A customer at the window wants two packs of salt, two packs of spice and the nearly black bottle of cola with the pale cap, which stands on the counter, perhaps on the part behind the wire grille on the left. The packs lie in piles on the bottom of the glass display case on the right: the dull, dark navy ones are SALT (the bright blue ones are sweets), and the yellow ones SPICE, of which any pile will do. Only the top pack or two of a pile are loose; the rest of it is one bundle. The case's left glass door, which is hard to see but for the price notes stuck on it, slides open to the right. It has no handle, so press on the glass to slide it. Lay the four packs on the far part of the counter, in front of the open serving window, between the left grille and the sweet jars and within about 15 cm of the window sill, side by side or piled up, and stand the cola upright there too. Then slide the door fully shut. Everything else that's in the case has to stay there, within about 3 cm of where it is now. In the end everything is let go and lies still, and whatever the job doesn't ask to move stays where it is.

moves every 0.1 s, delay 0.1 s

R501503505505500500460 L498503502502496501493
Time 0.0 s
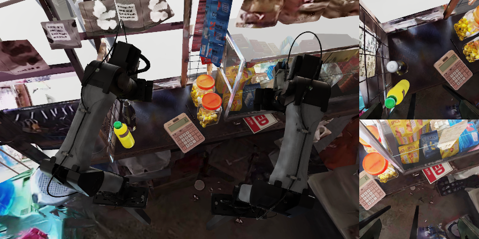C558 R573647358503586551600501492092 L461648369504587548600500492093

R502505510509499499460 L496507503503491501493
R503510518518498499460 L492512506507482503481
R503512523525497499460 L488513507512474504484
R503515524528497500460 L482512508515468505485
R501517524528496501477 L478511508516464506492
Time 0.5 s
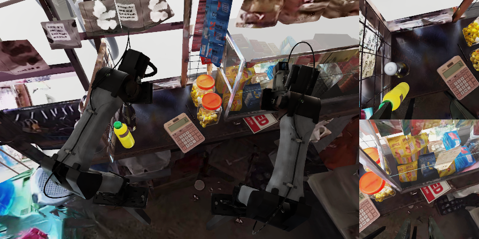C558 R576651369506567574600498493004 L461656371492585553600504508067

R500519524527495501500 L476511510517463506500
R500521524526495502500 L476510511518462506500
R500522524526495503500 L476511511519462506500
R501523524526496504500 L478512513519462506500
R501524522524496504500 L479512512518464506500
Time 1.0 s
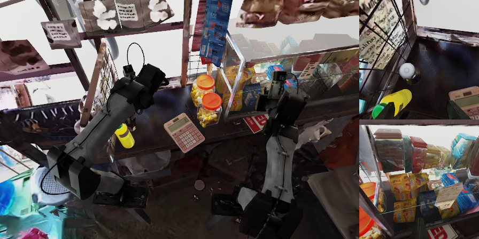C558 R578656383504525597600495497000 L455665374462574555587509549063

R502527522521496505500 L481510512519466506500
R502527516513496506500 L485505509517473505500
R501523511507497506500 L488501506515479504500
R500512504503498505500 L491496504511487503500
R500506501501499504500 L494494502508492502500
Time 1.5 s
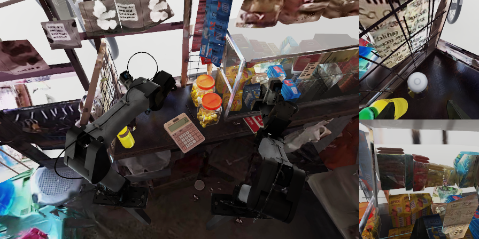C558 R579663390500502600600498500000 L451670377442565549567504574063

R500503499 L496493501506496503500
L497494501504497503500
R500502499 L497494501503498503500
R500502499 L498495501503499503500
L499494502503500502500
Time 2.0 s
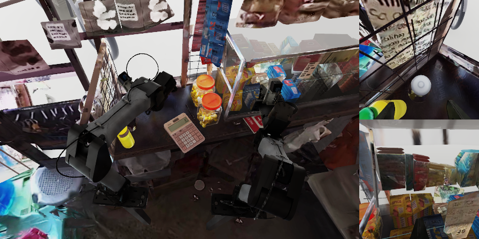C558 R579663390499501600600500501000 L450670377439562549564503577063

L499496501
L499497500
L499498500
hold
hold
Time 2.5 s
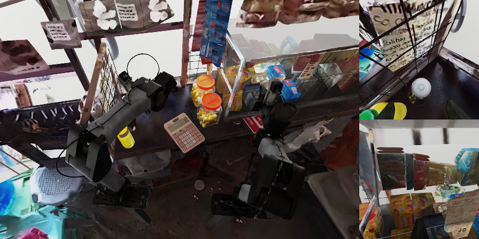C558 R579663390499501600600501501000 L450669377438561550564503577063

R499500507 L498505502
R498500515 L496511503
R497498517 L491525506
R495489517 L486535507
R496481516504501498500 L482537507497500501500
R497481516504501498500 L482535506496501502500
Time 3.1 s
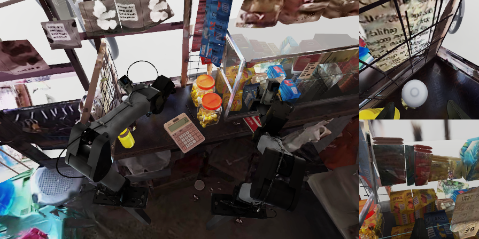C558 R578668393498505600600502502000 L448679381438559551564499577063

R504481517504501498500 L485528506496502501500
R511482519504501498500 L487525504495502501500
R524482523504499498500 L491519503495502501500
R533482526504498498500 L493515501495502500500
R537483528504495498500 L496512500496502500500
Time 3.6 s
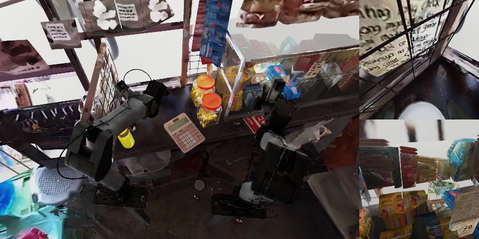C558 R590668396507505600600502493000 L443687383438559552564500577063

R535484529504492498500 L497510499496501500500
R532484530504490498500 L498508499496501499500
R529485531503488498500 L499507500497501499500
R526485533503487497500 L499507500497501499500
R525486535503487497500 L498507500497501499500
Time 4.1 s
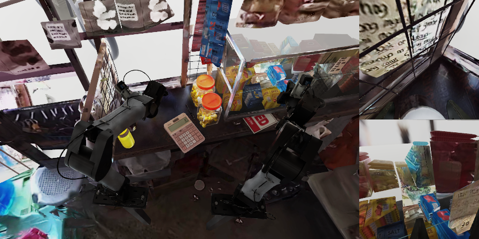C558 R616668401512504599599503488000 L443687383438559551564501577063

R523486537503487497500 L499506500
R521487539502486497500 L499505499
R515488540502486497500 L500503500
R510489541502485497500 L500502500
R503488525502485497500
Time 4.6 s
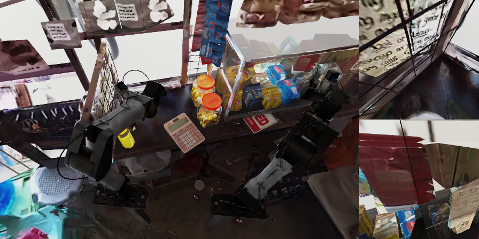C558 R640668406514503599599503486000 L443689383439561550565502576063

R499487509502485497500
R494489493501485500514
R500492480500487502509
R493505473496491513540
R485515469493495523533
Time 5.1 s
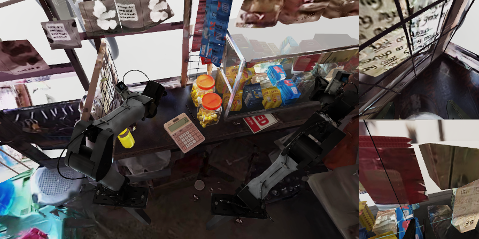C558 R644669402502505600600508497026 L443689383439561550565502576063

R471520471491496529529
R466515474492497530513
R465510478492499530506
R465510481491502531500
R463511486491504531500
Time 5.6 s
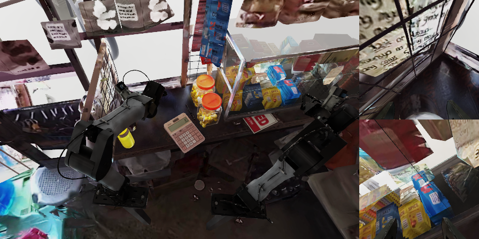C558 R632684390495524597586551492055 L443689383439561550565502576063

R462511490491505530500
R463512493490506531500
R461514495489506531500
R461514495489507532500
R461515495488508532500
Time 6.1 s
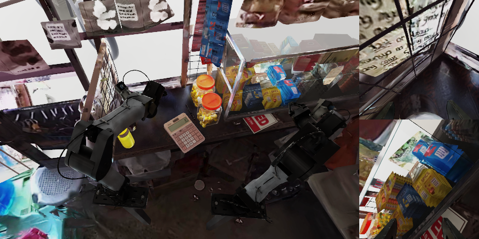C558 R617694384488537592555580475055 L443689383439561550565502576063

R462518503488509531500
R462522512488509530500
R463528529488510527500
R466533542487511524500
R475531546489510518500
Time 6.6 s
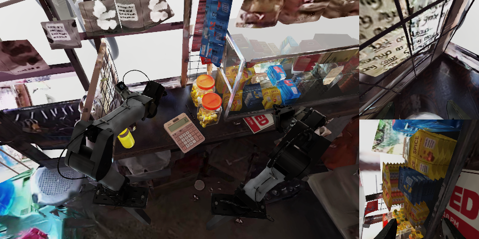C558 R600704390480546586521588458055 L443689383439561550565502576063

R487521546492509511500
R501502540498507503500
R504494533501505499500
R504494520501503498500
R503495513
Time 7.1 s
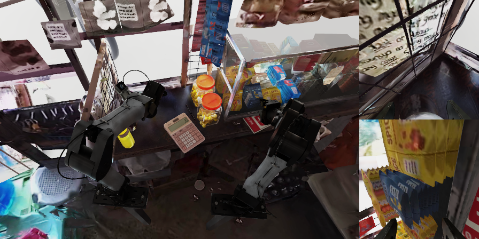C558 R595712401480551584508586449055 L443689383439561550565502576063

R503494510
R502493510501500497500
R502493510501500497500
R501494508
R500498504
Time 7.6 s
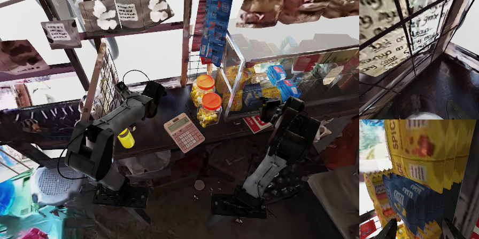C558 R596710404482550584509586450055 L443689383439561550565502576063

hold
hold
hold
hold
hold
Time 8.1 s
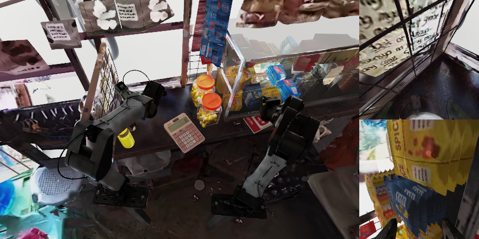C558 R596710404483551584509586450055 L443689383439561550565503576063

hold
L500500500500500500460
L500500500500500500460
L500500500500500500460
L500500500500500500460
L500500500500500500460
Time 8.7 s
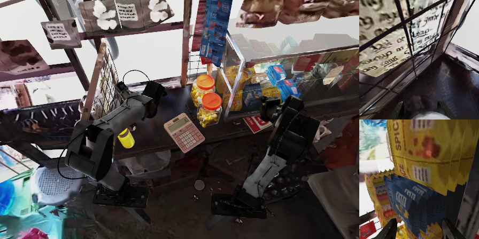C558 R596710404483551584509586450055 L442689383439561550565503576041

L500500500500500500460
R499500503 L500490500
R498501506 L500481500
R498501507 L501475501
R499501504 L501474504503500499490
R500501504 L501470508506499500490
R501500504 L500465509508499500490
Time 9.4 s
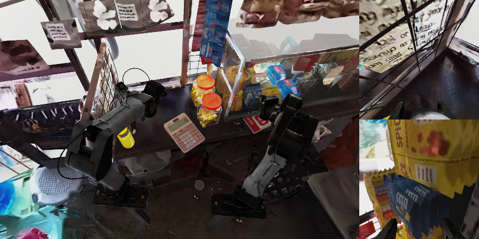C558 R595711406482551584510586450055 L443689381440566546566507575041

R500501504 L499462510509499501490
R501500504 L498460510510499502490
R501500503 L497460509510498502490
R501500504 L496460509510498503490
R501500503 L496459509510498503490
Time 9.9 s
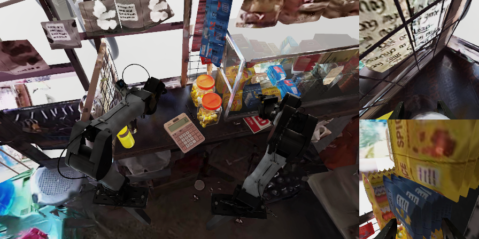C558 R595711407482551584511586450055 L444686381441567545566508575041

R501500503 L496461509511498502490
R501500502 L496464509511498502490
R501499502 L496467508510498503490
L496467508510498503490
R502499501 L496467508510498503490
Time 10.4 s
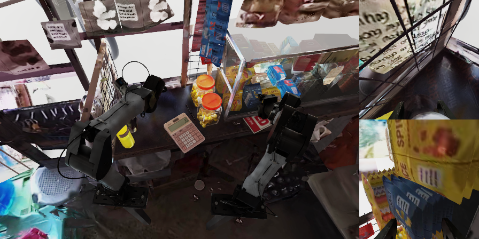C558 R594711408482552584511586450055 L444684381441567545566508575041

L495468508511498502490
L495472507510498503490
L494479503508498503490
L495483502506499502490
L497487501504499501490
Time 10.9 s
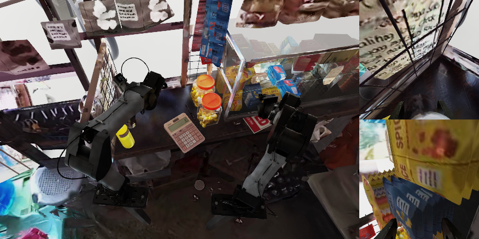C558 R595711408482551584509586449055 L443678383439563548565504576041

L499492501
L500498500
L500502499
L500502499
L500502499
L500502499
L500502499
L500502499
L500502499
L500502499
L500502499
R499497503501499500500 L502502507500503500490
R499494506502499499500 L503502515500506500490
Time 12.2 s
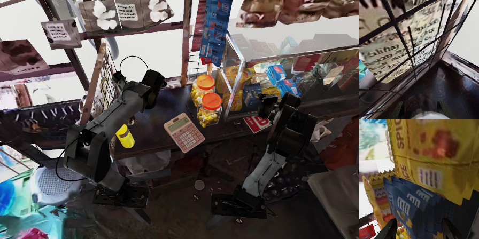C558 R595711408482551584510586450055 L443676384439561550565502576041

R499491507503499499500 L505501531499513500490
R498490508503498499500 L506503541497518502490
R497491508502498499500 L507506546494522504490
R496490508502498499500 L511512547492524505490
R495494506 L512522539491521505490
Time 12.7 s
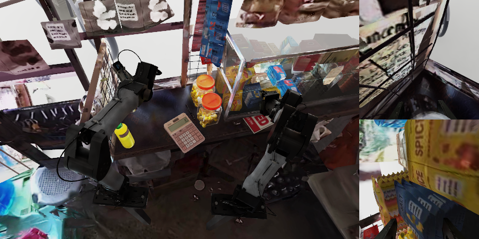C558 R596707411483548586512588453055 L443674399448558563576497565041

R495497503 L514524532493518503490
R495499502 L512528520494513501490
R495499501 L509534512495509500490
R495499501 L506538505495506500490
R495500501 L505542502493505500490
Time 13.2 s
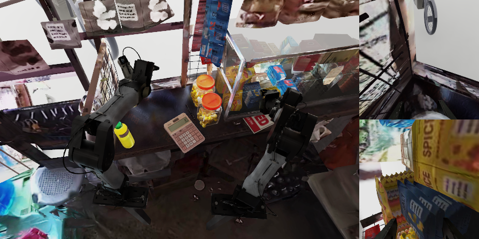C558 R596706412483548586512588454055 L445679407455557568583499556041

R496499501 L505538501493505500490
R497499500 L505533502495504499490
L505527502496504499490
L504524502496503499490
L504522502496503499490
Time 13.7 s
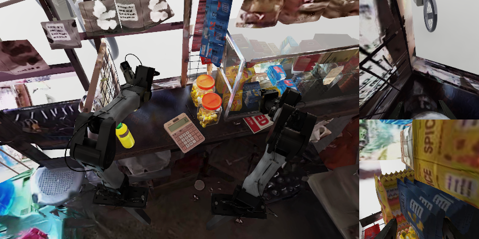C558 R595707412482548586512588454055 L445684406455559567584501555041

L504521502496503499490
L504520502496503499490
L504520502496503499490
L504520502496503499490
L503517500496503499490
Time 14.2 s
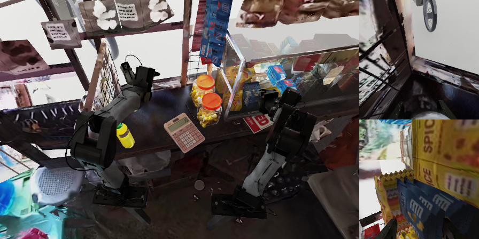C558 R595707412482548586512588454055 L445687407456559567584502554041

L503511500497502499490
L502503501
L501502501
L502502501
L502502500
L502502500
L501502500
L501502500
L501502500
L501502500
L501502500
R500498503510501503500 L501503500499501500506
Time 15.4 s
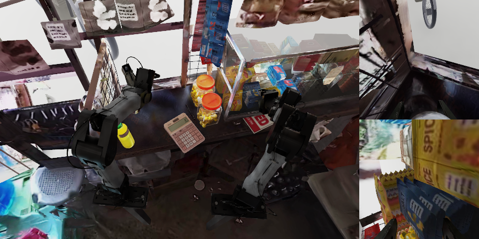C558 R595707412482548586512588454055 L445689407457561566585502553041

R500496506520502507500 L501503500
R497506502518501510500 L501504500
R495528495507500515500 L501504500
R496529494500500513495 L501504500499501500524
R498523494497500509495 L501504499499500500524
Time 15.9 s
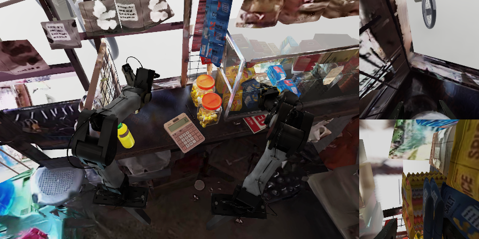C558 R594701416480522596509598480053 L445689407457560567585501553051

R500519494497501506492 L501505498498500500513
R501517494497501504492 L500506498
R502519494497501504492 L500505498
R502520494496501503492 L500505498
R502517494497501502492 L500504498
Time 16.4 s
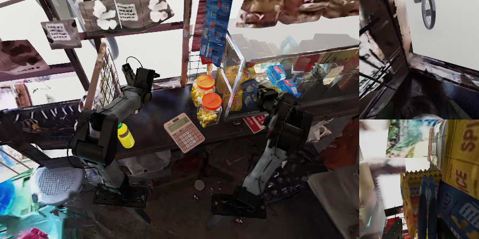C558 R593703416479522595505598479039 L445689407457560567585502553064

R503509496498502501492 L501503499
R503503498499501500492 L501502499
R503500500500501500492
R502500500500501500492
R502500500500501500492
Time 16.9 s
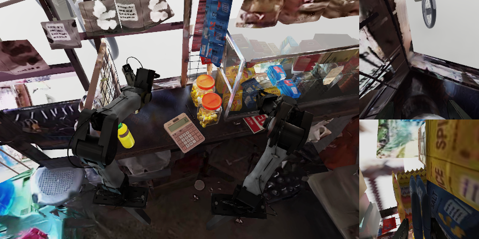C558 R593705415479524595504597477024 L445690407457561567585502553064

R501500500500501500492
R501500500500501499492
R501500500500501499492
R501500500500500500493
R500500500500500500494
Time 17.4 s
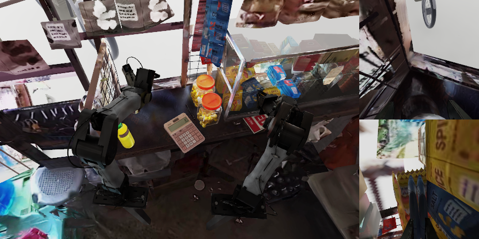C558 R594705415479524595503597477012 L445690407457561567585502553064

R500500500500500500495
R500500501500500500495
R499500501500500500495
R499500501500500500495
hold
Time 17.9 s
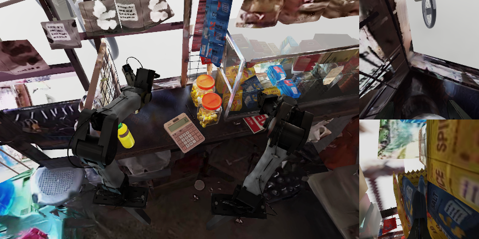C558 R594705415480523595504597477002 L445690407457561567585502553064

hold
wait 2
R502498492500500500506 L501499497
R503496484 L502497495
R502493475 L506491488
R504488468 L510484482
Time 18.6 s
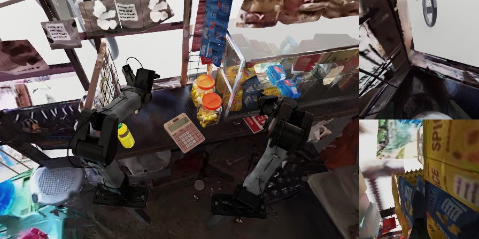C558 R594706411480524595502597475001 L446691405457563564585504553064

R504481463 L516473475503501500500
R502473462503498497500 L516462471506500499500
R499470470505496496500 L515452466505504498500
R498472478506496495500 L515445463504509497500
R496480488505495496500 L516435462502516496500
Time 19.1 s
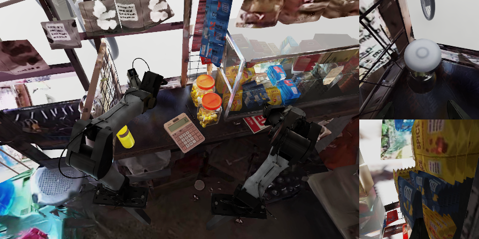C558 R597704398482526595500596474001 L452683391460567563588509547064

R495484493504496496500 L520429462501522494500
R496485497504496496500 L522429464500525493500
R497485498503497496500 L523434464499527494500
R498484498503497496500 L521450473499523495500
R498483498504497496500 L518462481501519496500
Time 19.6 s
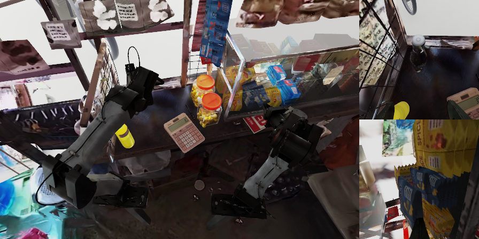C558 R597703396481526595500596473001 L458660376481572566597504523064

R499485499504498496500 L512477490501512497500
R499493499502499498500 L508484495502508498500
R499498500 L505486497503505498500
L504486498504504499500
L503486498504504499500
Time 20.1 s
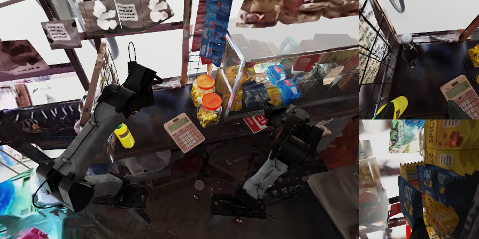C558 R596700396480524595503597476001 L461658374488574566599503515064

L503486498504503499500
L501487499504502499500
L501491499503502499500
L500496500
hold
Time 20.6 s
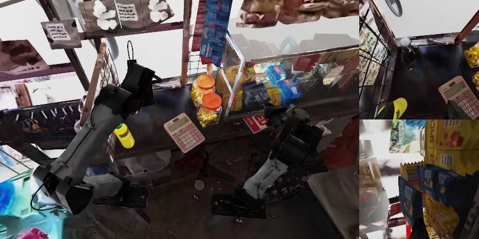C558 R596700396480523595503597477001 L461654373490572569599502512064

hold
hold
R500501502
R499502505500501498500
R498506512500502496500
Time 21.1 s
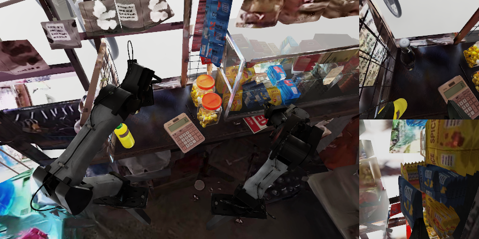C558 R596699396480523595504597477001 L461654373491572569599502511064

R498511518499504494500
R496517524498504493500
R497522528497505493500
R501521529498506493500
R503518528498506493500
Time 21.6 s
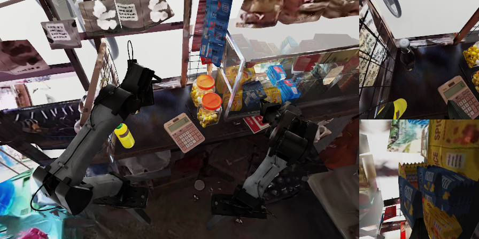C558 R593702403484524596511597478001 L461654373491572569599502511064

R504517523498505495500
R504516519499504496500
R504516517499503498500
R503516516
R502514514
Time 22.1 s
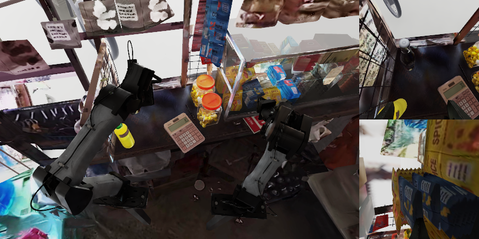C558 R593707408489525596515596477001 L461654373491572569599502511064

R501511512
R501509510
R501508508
R501507508
R501507508
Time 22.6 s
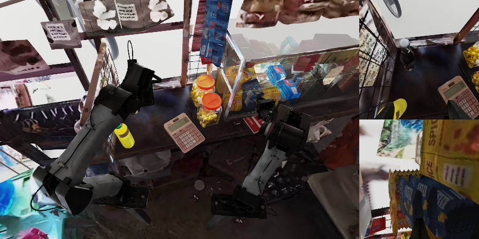C558 R593708410489525596515596477001 L461654373491572569599502511064

R500506505
R500504503
R500502502
hold
hold
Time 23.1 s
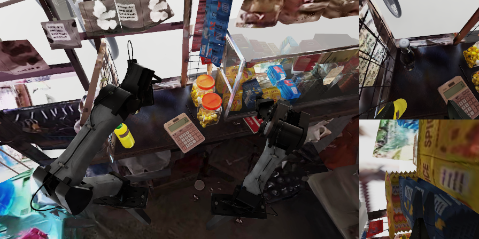C558 R593709411490525596515596476001 L461654373491572569599502511064

hold
hold
R500500500500500500514
R500500500500500500509
hold
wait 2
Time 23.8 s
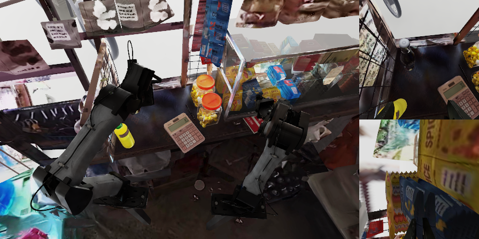C558 R593709412490525596515596476009 L461654373491572569599502511064

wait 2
R500500495
R500500490
R503496477499499497514
R505492464498497493514
R512480453498494483530
R516468449499490473524
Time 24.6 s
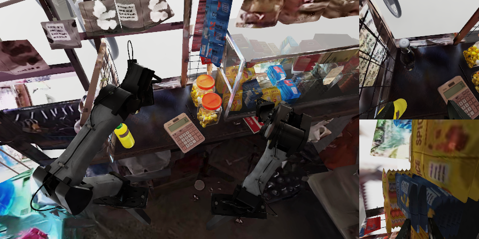C558 R595709404490530595518594472034 L461654373491572569599502511064

R516470457501486466529
R514478466502483462518
R511490474501482462526
R513493479501482461518
R516487484503481460517
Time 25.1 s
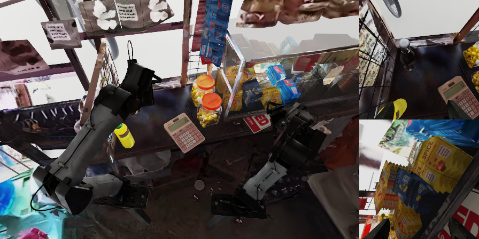C558 R604706390488537592555579475080 L461654373491572569599502511064

R519483487505481459509
R519485491505481458500
R518489494505481459500
R516497499504481460500
R515506503503482461500
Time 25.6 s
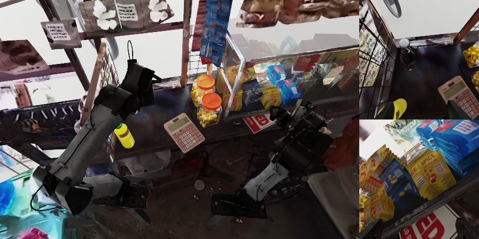C558 R612703388488539591589545493088 L461654373491572569599502511064

R513516506501482464500
R513520508500483465500
R510518515500486472500
R506516520500490478500
R502513519500494487500
